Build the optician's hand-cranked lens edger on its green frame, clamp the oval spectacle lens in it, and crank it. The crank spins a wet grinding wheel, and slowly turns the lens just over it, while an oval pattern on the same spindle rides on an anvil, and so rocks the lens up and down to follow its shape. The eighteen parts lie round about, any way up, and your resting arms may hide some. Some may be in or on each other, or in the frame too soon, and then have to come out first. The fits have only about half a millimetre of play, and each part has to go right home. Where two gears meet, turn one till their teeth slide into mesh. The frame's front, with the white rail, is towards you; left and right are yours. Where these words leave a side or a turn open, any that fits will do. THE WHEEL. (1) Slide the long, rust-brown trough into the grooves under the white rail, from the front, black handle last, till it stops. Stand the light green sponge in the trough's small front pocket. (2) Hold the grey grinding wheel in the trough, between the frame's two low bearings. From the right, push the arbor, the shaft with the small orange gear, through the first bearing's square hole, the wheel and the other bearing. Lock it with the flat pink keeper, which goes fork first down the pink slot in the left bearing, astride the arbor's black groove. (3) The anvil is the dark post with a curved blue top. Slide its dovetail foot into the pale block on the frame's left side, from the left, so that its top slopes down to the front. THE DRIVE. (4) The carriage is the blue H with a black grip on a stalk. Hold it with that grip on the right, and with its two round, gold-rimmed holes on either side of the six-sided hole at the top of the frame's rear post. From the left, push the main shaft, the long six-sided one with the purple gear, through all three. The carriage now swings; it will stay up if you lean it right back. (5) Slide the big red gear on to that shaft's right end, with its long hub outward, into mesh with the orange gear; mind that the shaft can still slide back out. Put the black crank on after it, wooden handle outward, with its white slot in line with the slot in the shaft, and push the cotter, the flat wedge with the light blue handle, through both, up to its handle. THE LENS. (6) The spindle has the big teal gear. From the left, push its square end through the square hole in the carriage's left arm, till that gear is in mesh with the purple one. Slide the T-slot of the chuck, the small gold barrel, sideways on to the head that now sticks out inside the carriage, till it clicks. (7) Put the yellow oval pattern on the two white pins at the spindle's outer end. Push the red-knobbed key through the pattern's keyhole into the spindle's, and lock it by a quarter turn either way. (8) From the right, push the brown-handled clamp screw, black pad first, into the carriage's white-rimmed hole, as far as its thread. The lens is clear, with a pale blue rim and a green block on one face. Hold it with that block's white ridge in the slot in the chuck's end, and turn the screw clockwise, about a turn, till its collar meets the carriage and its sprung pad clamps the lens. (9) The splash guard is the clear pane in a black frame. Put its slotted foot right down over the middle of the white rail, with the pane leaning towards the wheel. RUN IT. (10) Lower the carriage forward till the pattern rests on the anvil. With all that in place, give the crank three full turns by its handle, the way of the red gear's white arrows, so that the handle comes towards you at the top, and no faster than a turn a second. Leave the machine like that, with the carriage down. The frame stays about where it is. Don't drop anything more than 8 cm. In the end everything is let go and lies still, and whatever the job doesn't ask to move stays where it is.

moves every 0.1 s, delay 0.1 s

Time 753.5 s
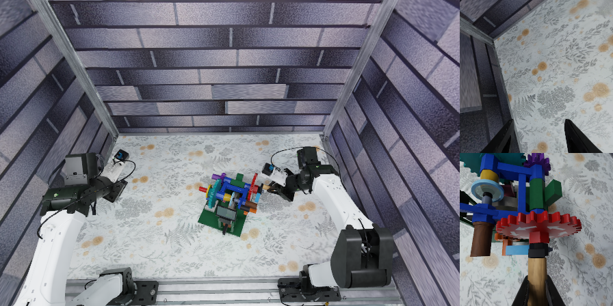C551 R539686359441576529538494592018 L409662356489575565585541468056

R490515477493499502490
R490516477492499502490
R490519476490498502490
R489521475489498503490
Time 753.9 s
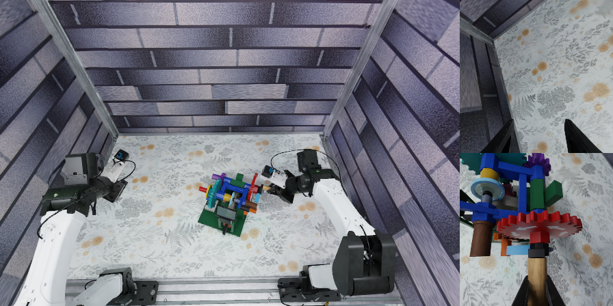C551 R539686358442575532538490592018 L409662356489575565585541468056

R489523475489498503490
R488526473488498503490
R488527472487498503490
R487529472486498503490
